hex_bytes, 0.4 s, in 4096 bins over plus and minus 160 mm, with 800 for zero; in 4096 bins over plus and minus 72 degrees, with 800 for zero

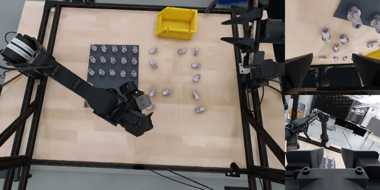R 223 410 292, -100 8 6, 3 -35 94, 35. L 21 693 164, 57 74 36, -40 -13 91, 80. Camera 768, 1 96 28, 100 -1 0

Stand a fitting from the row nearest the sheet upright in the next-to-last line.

8008008008008008008EF8AA79C8947C4805810000
